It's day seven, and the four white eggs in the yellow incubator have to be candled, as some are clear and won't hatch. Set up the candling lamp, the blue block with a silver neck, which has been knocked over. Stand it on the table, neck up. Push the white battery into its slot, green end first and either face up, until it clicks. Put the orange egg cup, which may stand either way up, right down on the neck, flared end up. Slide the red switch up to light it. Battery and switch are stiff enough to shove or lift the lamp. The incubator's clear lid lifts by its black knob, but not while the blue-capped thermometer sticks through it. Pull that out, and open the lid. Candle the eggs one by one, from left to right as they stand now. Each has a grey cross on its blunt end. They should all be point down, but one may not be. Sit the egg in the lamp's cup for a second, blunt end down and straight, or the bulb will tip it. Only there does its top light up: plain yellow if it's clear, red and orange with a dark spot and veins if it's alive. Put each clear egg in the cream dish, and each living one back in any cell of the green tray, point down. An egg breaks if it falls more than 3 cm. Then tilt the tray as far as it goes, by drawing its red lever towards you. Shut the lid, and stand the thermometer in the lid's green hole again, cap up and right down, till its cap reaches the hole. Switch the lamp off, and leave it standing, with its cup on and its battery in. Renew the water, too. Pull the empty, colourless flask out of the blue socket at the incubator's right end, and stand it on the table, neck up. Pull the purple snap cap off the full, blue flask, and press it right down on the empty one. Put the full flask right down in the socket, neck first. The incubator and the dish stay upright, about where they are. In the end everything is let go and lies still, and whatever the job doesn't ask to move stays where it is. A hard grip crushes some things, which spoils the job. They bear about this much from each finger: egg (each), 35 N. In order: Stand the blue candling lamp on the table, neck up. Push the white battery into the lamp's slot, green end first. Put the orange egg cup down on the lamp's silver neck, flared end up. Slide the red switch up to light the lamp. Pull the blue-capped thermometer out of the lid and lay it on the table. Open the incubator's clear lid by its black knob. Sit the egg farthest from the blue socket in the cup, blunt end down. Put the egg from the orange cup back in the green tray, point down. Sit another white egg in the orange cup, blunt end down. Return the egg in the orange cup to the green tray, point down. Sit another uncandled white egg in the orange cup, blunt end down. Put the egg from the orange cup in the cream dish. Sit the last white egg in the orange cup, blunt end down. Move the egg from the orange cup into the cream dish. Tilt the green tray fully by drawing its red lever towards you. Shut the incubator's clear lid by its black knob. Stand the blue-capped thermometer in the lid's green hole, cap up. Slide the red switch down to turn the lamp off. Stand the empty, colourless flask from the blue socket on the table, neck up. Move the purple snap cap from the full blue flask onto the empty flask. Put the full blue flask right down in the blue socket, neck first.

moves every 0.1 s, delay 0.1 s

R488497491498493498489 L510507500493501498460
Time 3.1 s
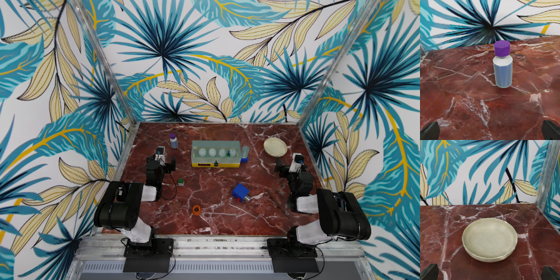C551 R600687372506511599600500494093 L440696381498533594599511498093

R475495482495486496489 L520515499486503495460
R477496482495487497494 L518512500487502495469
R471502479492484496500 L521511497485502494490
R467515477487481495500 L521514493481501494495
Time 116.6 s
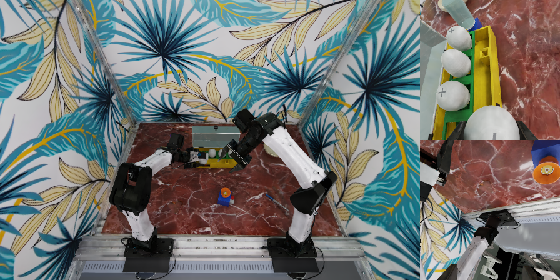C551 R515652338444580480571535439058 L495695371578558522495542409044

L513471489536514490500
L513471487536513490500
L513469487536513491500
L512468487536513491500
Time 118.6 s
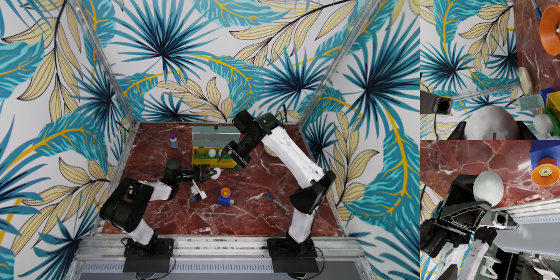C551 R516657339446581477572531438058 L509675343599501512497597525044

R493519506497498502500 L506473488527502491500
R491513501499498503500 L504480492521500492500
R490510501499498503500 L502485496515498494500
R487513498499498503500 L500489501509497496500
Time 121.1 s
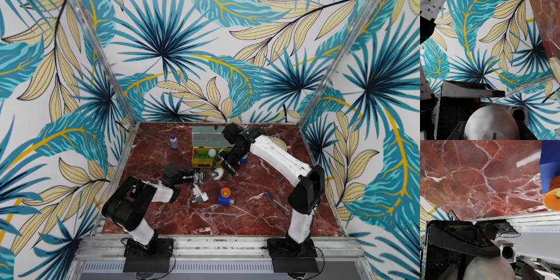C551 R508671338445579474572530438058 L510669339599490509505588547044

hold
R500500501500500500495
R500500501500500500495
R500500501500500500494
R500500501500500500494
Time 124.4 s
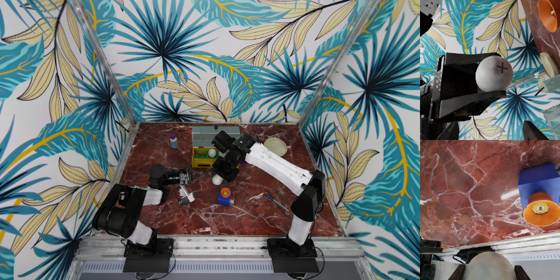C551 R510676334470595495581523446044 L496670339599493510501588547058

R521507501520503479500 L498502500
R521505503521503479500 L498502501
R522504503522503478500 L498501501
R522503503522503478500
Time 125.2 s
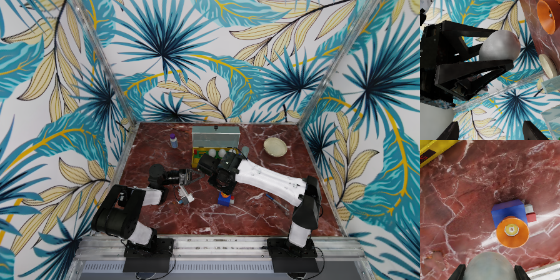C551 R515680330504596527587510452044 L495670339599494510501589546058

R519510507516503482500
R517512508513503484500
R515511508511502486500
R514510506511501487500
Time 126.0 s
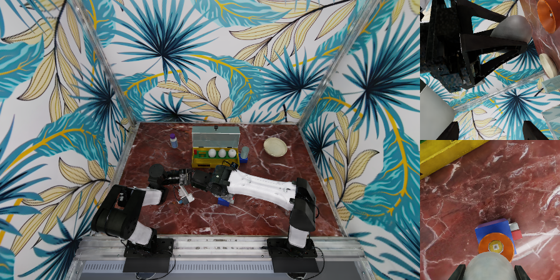C551 R519686329520589540587502451044 L495670339599494510501588547058

R507500506506500494500
R507500506506500494500
R506500506506499494500
R506501505505499494500
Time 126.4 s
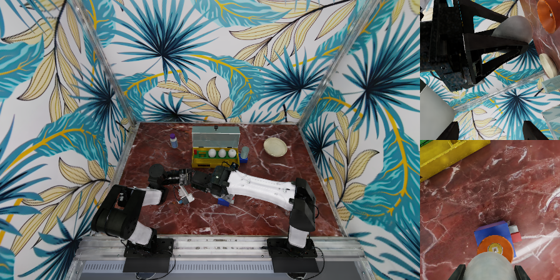C551 R519685330521588542587503450044 L495670339599494510501588547058

R506501503503499495500
R505500502502500496500
R503499501
R502499500
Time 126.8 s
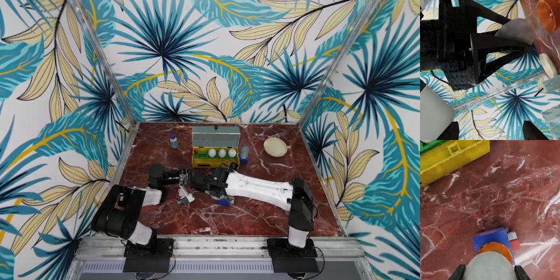C551 R521686331525586545587501451044 L495670339599494510501588547058

hold
hold
hold
R498499500
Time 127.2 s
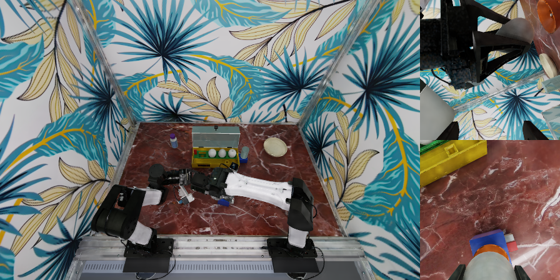C551 R521686331526585545587499451044 L495670339599494510501588547058

R498499500
R498499500
R498499500
R498499500
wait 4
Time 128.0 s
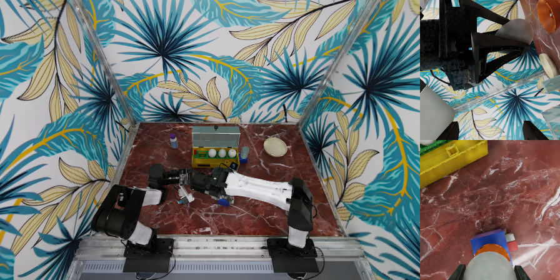C551 R521686331526585545587500451044 L495670339599494510501588547058

R500504499
R500508499
R500512498
R501515498
R501513498
R501512499
R500512499
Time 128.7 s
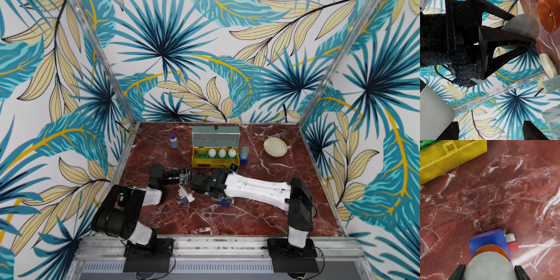C551 R521688331526585545587500451044 L495670339599494510501588547058

R501513498
R501514498
R501514498
R501514498
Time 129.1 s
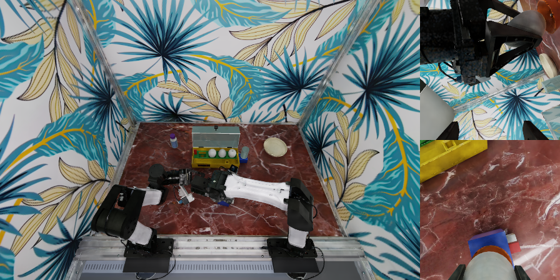C551 R521691330525585545587500451044 L495670339599494510501588547058

R501511499
R500508499
R501507499
R502507499
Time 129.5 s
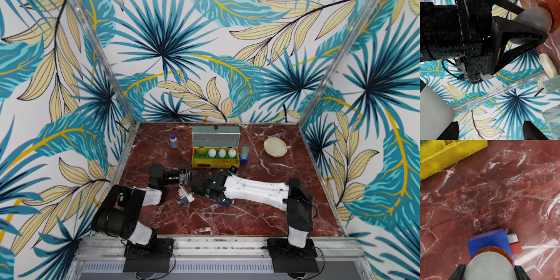C551 R521692330525585546587501451044 L495670339599494510501588547058

R502507499
R502507499
R502505499
R501503499
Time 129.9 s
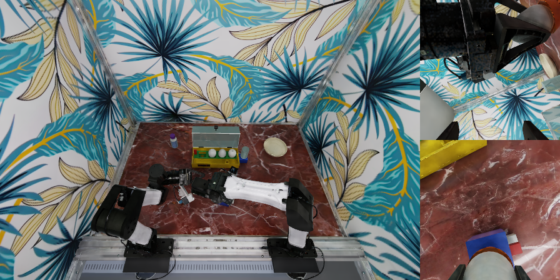C551 R521693330525585545587500451044 L495670339599494510501588547058

R500502499
hold
hold
hold
R500501499499500501514
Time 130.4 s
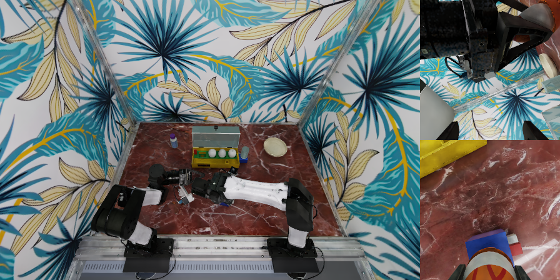C551 R521693330525585545587500451044 L495670339599494510501588547058

R500501499499500501512
R500501499499500501507
R500499500
hold
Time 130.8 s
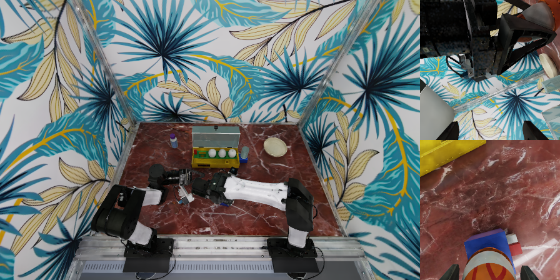C551 R521694330525586545587500451056 L495670339599494510501588547058

hold
hold
hold
R500496501
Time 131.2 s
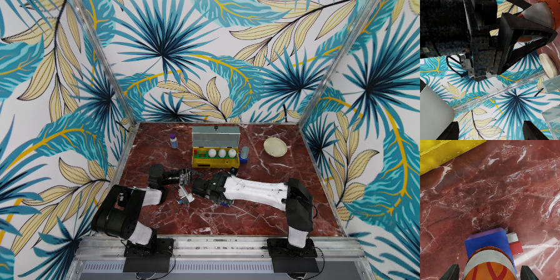C551 R521694330525586544587500451056 L495670339599494510501588547058

R500495501501500499500
R500495501
R500495501
R500495502
R500495502
R500495502
R501497502
hold
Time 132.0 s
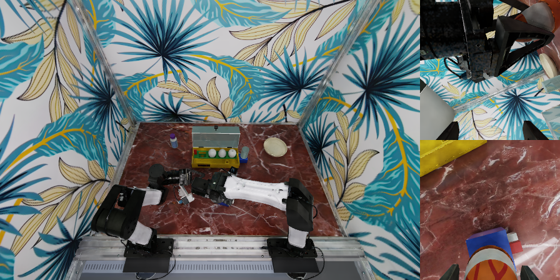C551 R521693330525586544587500451056 L495670339599494510501588547058

hold
hold
hold
hold
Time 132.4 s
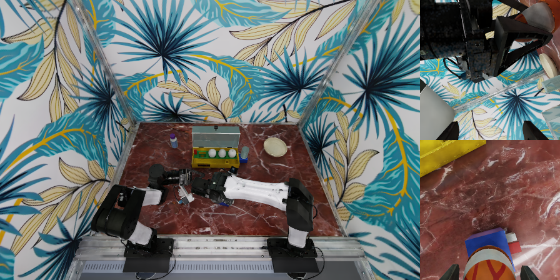C551 R521692330525586545587500451056 L495670339599494510501588547058

hold
hold
hold
R499501500500500501495
R499501500500500501495
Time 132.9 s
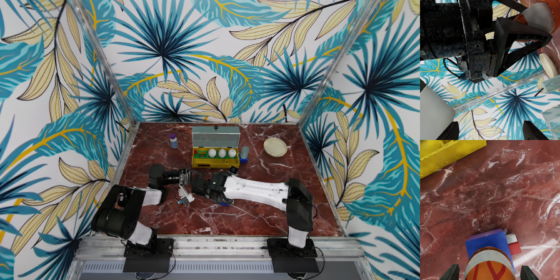C551 R521692330526585545587500451054 L495670339599494510501588547058

R499501499500500501494
R499501500500500501494
R499501500500500500494
R499501500500500500494
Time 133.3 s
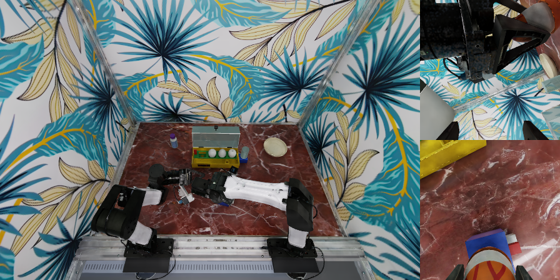C551 R521692330526585545587500451045 L495670339599494510501588547058

R499501500500500500494
R500501500500500500494
R500501500500500500495
R500501500500500500495
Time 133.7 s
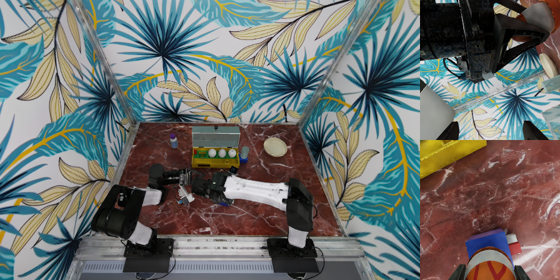C551 R521692330526585545587500451044 L495670339599494510501588547058

R500501500500500500507
hold
hold
hold
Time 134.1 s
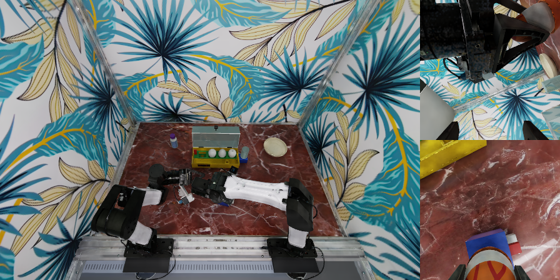C551 R521692330526585545587500451044 L495670339599494510501588547058

R500489500
R500477500
R498467502496500505500
R498463503492500509500
R499470501486499512500
R500476501483499515500
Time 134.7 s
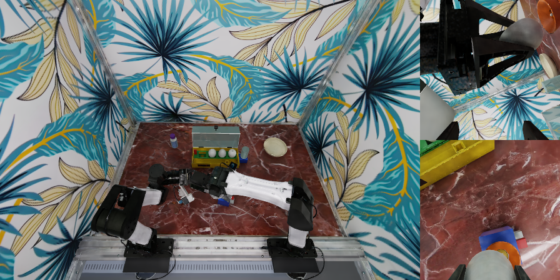C551 R518685333520589542586505449044 L495670339599494510501588547058

R497478498481497518500
R493479496481496521500
R488478495481495523500
R485478496481495525500
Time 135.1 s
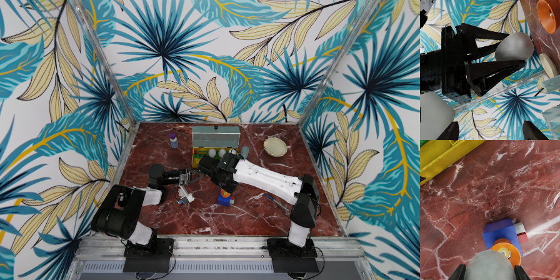C551 R519683335508596525584507446044 L495670339599494510501588547058

R482476496482495526500
R481475496482495526500
R480474496483495527500
R479473496483495528500
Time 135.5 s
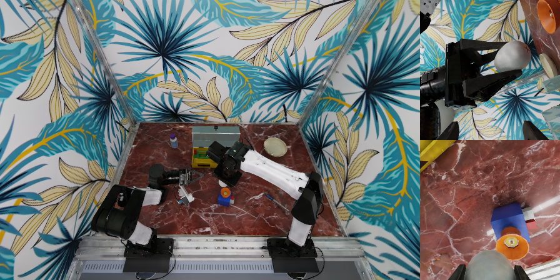C551 R517680337489599508582514444044 L495670339599494510501588547058

R479474496483495527500
R479473496483495528500
R478473497483495528500
R478477497482495527500
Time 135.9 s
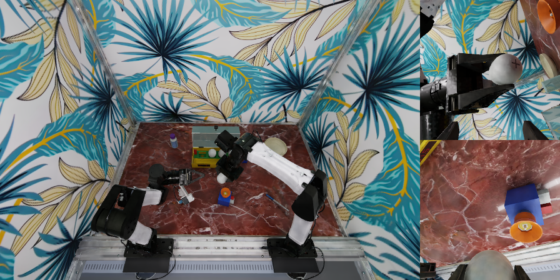C551 R515676339469595494577521440044 L495670339599494510501588547058

R478478497481495527500
R478478497481495527500
R482479494486495522500 L506500500500501499500
R485480492491495516500 L511499499500502498500
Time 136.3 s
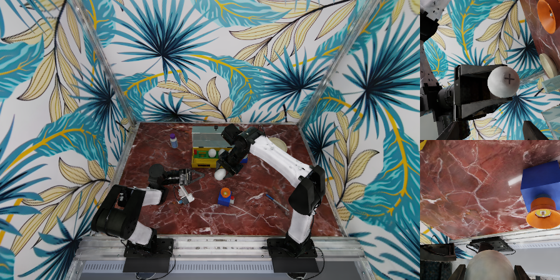C551 R512675341452585479573525436044 L495670338599493510501588547058

R488481490495495512500 L515500500500502497500
R490483491497496509500 L516500502499501497500
R491486492498497508500 L520497505
R492486493498497507500 L521495507
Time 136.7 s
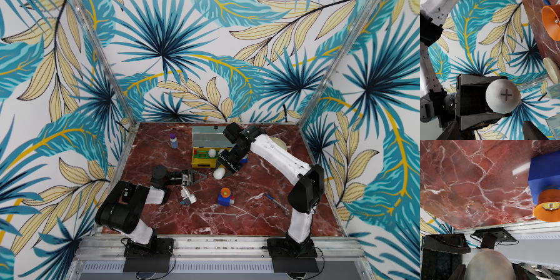C551 R511673340449583477572527436044 L500670337599491506504588547058

R493487494498497507500 L521496507
R494490495499498505500 L518500509498497499500
R497494496499499503500 L516503509497497500500
R499497498 L514504509498497500500
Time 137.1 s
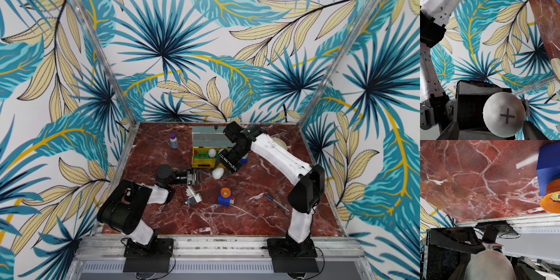C551 R509671339445579474572530437044 L505668337599490506506587548058

R499498499 L513504508498497500500
L513503507
L513503506
L512503506
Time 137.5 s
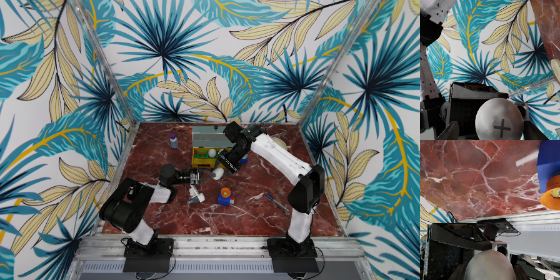C551 R509671339445579473572529437044 L508668338599489507506588547058

L509503506
L507503506
L505504506
L505504505
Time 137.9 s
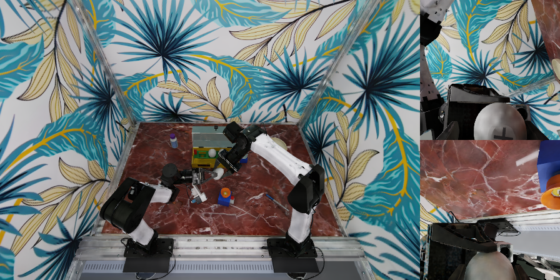C551 R509671339445579473572529437044 L509667338599489507506588547058

L504505504
L504505504
L503504504
L502502503
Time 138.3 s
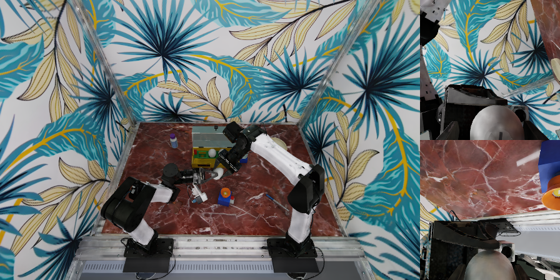C551 R509671339444579474572530437044 L510668339599490508505588547058

hold
hold
hold
hold
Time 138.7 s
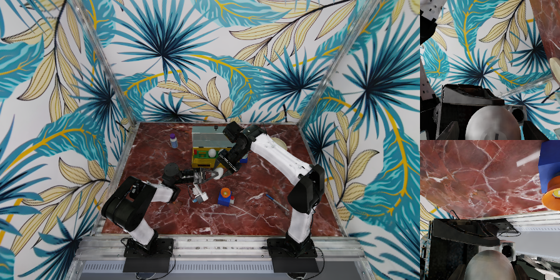C551 R509671339444579474572530437044 L510669340599490509505588547058

L500500499500500500495
L500500499500500500495
L500500499500500500494
L500500500500500500494
